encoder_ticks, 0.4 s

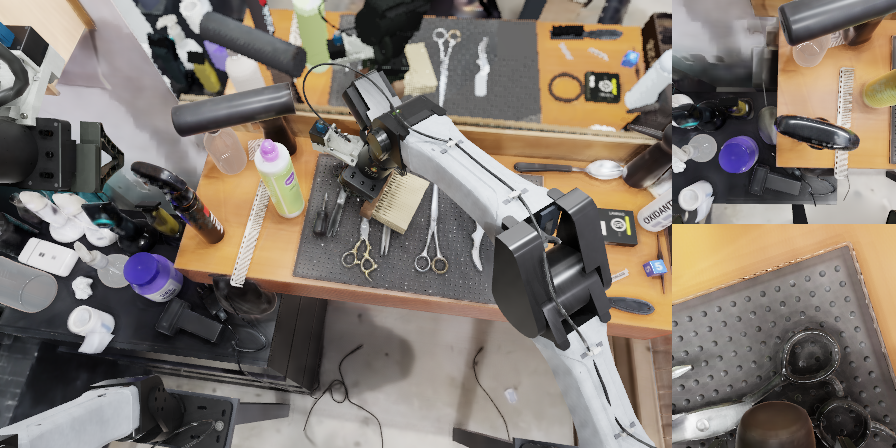R joints 38 146 127 -52 -12 -29, 427 65 30, 13 36 -92, 93 -36 0, 50. L joints 13 76 98 -84 5 11, 270 355 323, 49 2 -87, 1 -100 -1, 92. Camera 55 5 714, 38 12 -92, 13 -99 -7
2478,3705,3488,1459,1914,1715,50,2191,2909,3165,1094,2106,2169,92

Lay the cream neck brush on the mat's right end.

2479,3686,3446,1490,1916,1716,50,2191,2909,3165,1094,2106,2169,92
